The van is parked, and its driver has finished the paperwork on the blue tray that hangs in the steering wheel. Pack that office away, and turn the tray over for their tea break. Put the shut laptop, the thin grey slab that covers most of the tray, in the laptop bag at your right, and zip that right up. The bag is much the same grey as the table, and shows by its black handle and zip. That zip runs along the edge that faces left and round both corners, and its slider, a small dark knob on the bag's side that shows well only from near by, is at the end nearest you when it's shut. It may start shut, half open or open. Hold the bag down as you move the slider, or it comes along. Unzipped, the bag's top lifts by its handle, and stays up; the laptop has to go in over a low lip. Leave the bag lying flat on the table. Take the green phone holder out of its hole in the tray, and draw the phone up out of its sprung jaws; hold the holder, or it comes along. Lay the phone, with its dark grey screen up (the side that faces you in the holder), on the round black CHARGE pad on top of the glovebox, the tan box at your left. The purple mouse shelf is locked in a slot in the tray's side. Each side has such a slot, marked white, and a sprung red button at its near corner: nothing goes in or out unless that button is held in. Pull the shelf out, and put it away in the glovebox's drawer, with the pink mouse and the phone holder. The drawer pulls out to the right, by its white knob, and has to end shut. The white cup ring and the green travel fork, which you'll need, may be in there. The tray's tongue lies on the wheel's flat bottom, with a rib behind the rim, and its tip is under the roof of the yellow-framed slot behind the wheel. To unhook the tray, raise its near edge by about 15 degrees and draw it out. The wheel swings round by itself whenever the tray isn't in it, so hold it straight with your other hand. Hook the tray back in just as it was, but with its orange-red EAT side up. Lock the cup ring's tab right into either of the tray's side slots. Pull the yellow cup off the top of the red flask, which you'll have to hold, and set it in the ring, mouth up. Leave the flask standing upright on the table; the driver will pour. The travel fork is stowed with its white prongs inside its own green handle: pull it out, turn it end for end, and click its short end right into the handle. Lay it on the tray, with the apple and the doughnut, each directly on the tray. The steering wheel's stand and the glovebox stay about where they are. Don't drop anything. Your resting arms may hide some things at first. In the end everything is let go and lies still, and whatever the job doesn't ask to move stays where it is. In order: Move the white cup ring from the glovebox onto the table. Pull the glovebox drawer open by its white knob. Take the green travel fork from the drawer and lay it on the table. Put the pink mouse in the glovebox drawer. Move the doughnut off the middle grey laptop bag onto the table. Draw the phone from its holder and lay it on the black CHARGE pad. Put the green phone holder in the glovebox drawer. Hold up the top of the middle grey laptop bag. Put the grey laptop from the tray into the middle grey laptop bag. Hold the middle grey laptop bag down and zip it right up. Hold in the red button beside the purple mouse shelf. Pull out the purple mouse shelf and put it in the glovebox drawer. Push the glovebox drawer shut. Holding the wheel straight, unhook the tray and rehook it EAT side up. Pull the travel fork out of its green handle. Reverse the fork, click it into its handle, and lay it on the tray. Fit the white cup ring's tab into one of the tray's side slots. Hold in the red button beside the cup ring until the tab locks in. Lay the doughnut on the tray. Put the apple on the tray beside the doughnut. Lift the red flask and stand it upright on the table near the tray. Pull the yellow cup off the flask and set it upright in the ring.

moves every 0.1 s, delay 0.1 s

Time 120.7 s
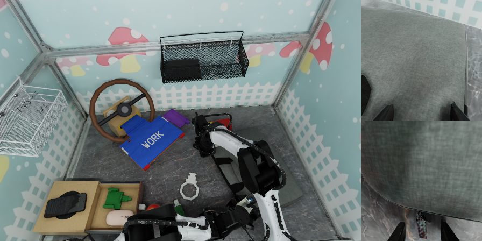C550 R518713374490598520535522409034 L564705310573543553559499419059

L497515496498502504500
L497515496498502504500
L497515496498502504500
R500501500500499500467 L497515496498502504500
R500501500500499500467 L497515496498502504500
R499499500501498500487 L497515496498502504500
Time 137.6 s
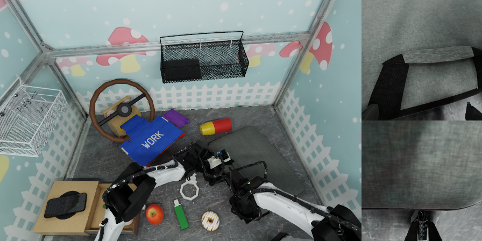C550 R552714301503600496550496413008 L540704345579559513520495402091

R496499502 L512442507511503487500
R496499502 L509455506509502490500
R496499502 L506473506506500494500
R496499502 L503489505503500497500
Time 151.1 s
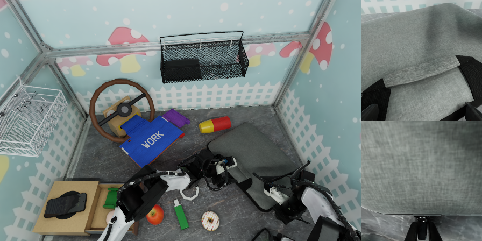C550 R591714299494600498589507546009 L550706345589542519517509402091

R508501496498501495493 L498515490492501503500
R506501495497501496493 L498515490491501503500
R504501494497500497493 L497515490491500503500
R503501494497501498493 L498515490491500503500
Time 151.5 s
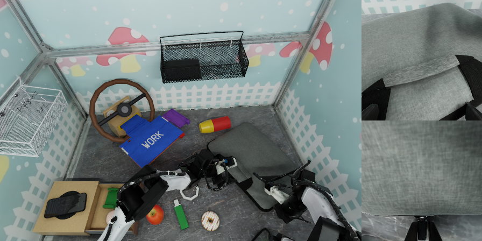C550 R592713300496600499589504546008 L550706345589542519517509402091

R502501493497501498493 L497515490491500503500
R501501494497501499493 L497515491491501503500
R501501493497500499493 L497515490491501503500
R500501493497500499493 L497515491491501503500
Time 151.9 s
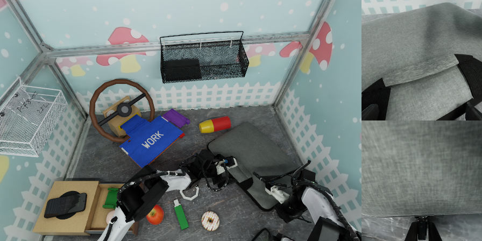C550 R593713300498600499589502546008 L550706345589542519517510402091

R500501494497500500493 L497515491491501503500
R500501494497500500493 L497515491491501503500
R500501494497500500493 L496515491491501503500
R500501494497500500493 L497515491491501503500
R499501494497500500493 L497515491491501503500
R499501493497500500531 L496515490490501503460
R498501492496500500531 L495515489490501504460
R494498491496500503522 L493506487489500505460
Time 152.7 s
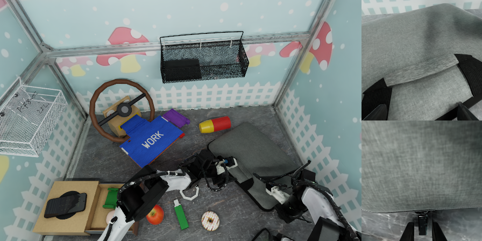C550 R594713299501600496589501545026 L551706344589542519516510402063

R489495494498500506500 L489498487488499507460
R487480496499500507500 L487476490489497507460
R485466497500500508500 L488454492491496505475
R483454509505502509500 L477437500495487499493
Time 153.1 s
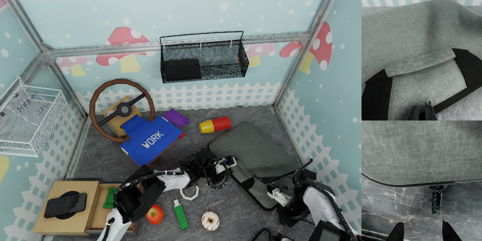C550 R595709295502599490589503545037 L547707343584551518519503402004

R479450519509503510500 L470412514503477491500
R462462542516501516500 L462391532513467483500
R446475563522499520500 L454389543518459480500
R433488575525496524500 L452400550520456480500
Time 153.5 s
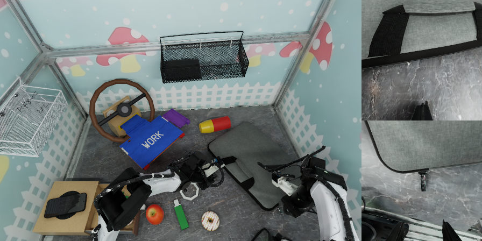C550 R593693302502600499589498545037 L528708341567568529543496410000

R429493581526496526500 L454409554521455480500
R428493585528495527500 L462414562522455480500
R427489587529494527500 L466417567523455481500
R426486588530493527500 L475418572524457481500
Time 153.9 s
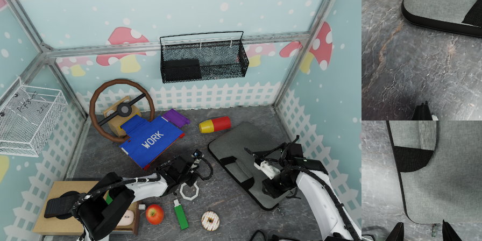C550 R576692321488598517586502551037 L507707351541571557578505438000

R425482588531492527500 L481421575524459482500
R424480586531491527500 L496424571523468481500
R423477585531490528500 L504429562522476481500
R422475583531489528500 L513430544520487481500
